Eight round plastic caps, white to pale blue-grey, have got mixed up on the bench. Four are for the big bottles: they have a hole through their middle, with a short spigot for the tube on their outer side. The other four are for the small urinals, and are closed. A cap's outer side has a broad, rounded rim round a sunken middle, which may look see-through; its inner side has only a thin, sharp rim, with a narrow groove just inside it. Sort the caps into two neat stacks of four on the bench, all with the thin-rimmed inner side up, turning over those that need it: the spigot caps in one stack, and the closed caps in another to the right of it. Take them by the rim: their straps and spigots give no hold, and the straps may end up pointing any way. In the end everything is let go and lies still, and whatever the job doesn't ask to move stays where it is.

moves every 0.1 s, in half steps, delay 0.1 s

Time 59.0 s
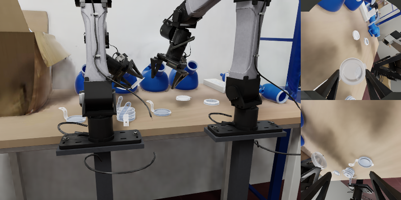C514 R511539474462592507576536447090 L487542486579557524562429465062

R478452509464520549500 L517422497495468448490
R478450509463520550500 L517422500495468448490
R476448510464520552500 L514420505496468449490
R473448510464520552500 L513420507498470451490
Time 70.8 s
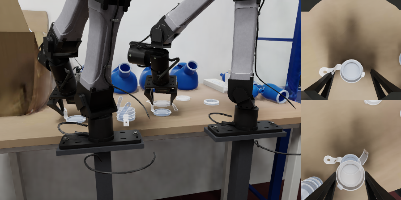C514 R509554455507590542599499486062 L437560441504590543600500491089

hold
R500512508 L498512496
R502524518 L494524492
R502532518 L497528492
R505534515 L496522496
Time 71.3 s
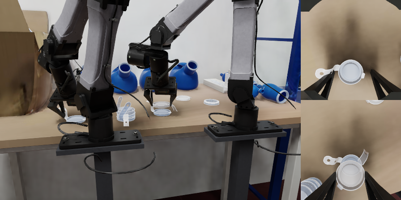C514 R508556456507590542599498487062 L437563441505591542600498491089

R502524510 L493508502
R502516507 L492500503
R500510506 L493500502
R503506506 L496500499
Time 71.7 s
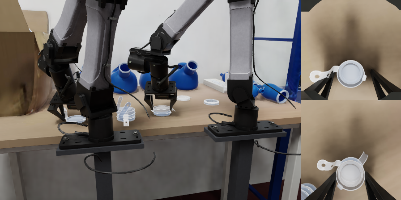C514 R509560457508590543599497488062 L437564441505590543600499491089

R504506504 L497500497
R506504503 L497500497
R506504503
R507504501
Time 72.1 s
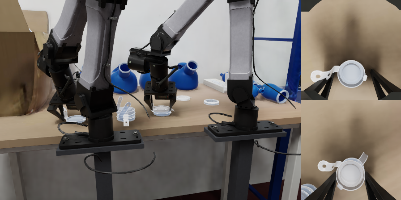C514 R508560457507590543599498488062 L437564441505590543600499491089

R503504500 L499500499500500500460
L500500500500500500460
L500500500500500500480
L500500500500498500490
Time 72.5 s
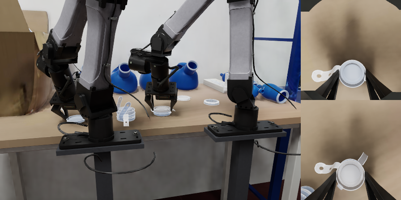C514 R509561458508590543599498487062 L437564440505590543600499491061

L500500500500498500490
L500500500500500500490
hold
hold
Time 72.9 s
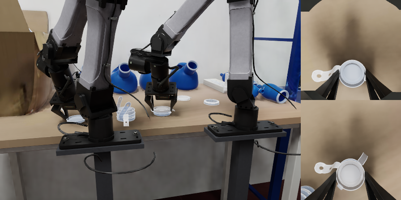C514 R509561457508590542599498487062 L437564440505590543600499491061

R500500500499500501529 L497480503
R500500500501500501529 L497460506
R497480503501500501519 L506432511
R497462503 L510408518
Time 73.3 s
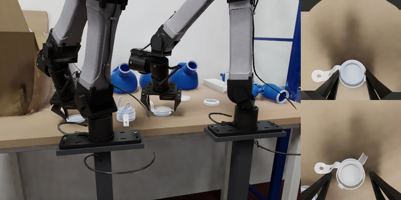C514 R509561458507591542599498487090 L436563441504590543600500491061

R493438507 L541420518
R490416510 L574448510494498494490
R492414511 L579474496490494493490
R513430527 L576486490489490495490
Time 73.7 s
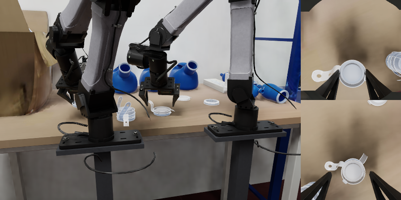C514 R507555459506590542599500486090 L443551446505588548599502486060

R535450545 L576496487487486496490
R539462549 L569502486489486497490
R534470554 L566502489487484499490
R528474560501492501500 L563500492490482502490
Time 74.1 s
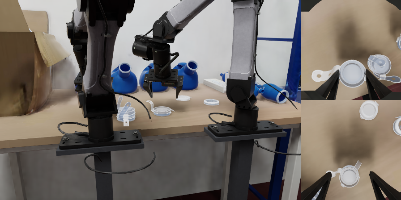C514 R512551466509591541599498483090 L457549447508588546599500484060

R521476559502492504500 L556500493492482503490
R520480566503492506500 L555500495493480504490
R516482570504490507500 L555498497493478504490
R511484569507490507500 L551496499496480504490
